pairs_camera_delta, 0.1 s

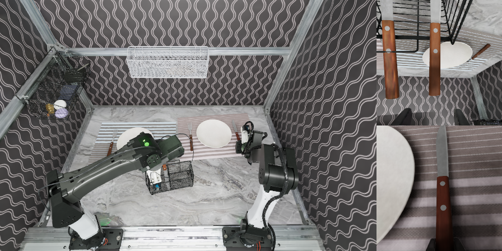R 287 99 1036, -9 -14 99, 100 -1 9, 16. L -154 124 741, -28 8 96, -94 20 -29, 43. Camera 888, 0 -62 -78

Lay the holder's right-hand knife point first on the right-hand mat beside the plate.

R: position x=-1 y=+5 z=+1 rotation rx=-1.1 ry=-0.4 rz=+0.2 grip=-5 | L: grip=-1
